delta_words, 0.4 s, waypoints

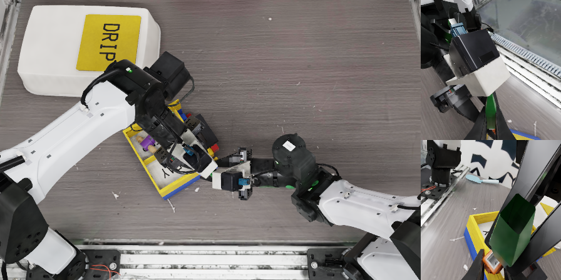R -17 721 186, -97 24 9, -1 -39 92, 22. L -16 665 176, 64 60 -48, -69 17 -70, 11. Camera 851, -2 94 33, 100 2 0

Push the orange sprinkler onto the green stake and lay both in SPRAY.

R left 1 up 2 tipaway 0 close 22 L right 2 down 3 near 5 tipnear 2 cw 1 close 11
